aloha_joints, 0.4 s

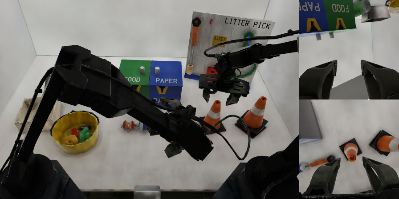R joints 13 -5 43 -12 39 38, 311 -236 134, 24 -6 -97, -26 -97 0, 57. L joints -84 32 15 67 98 46, 234 -18 203, 86 49 -16, -47 87 15, 43. Camera -257 -6 697, 72 1 -70, 1 -100 0
[-1.461, 0.556, 0.264, 1.162, 1.715, 0.802, 0.64, 0.225, -0.089, 0.756, -0.205, 0.678, 0.655, 0.86]

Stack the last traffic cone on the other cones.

[-1.461, 0.556, 0.264, 1.162, 1.715, 0.802, 0.66, 0.217, -0.043, 0.770, -0.224, 0.622, 0.680, 0.87]
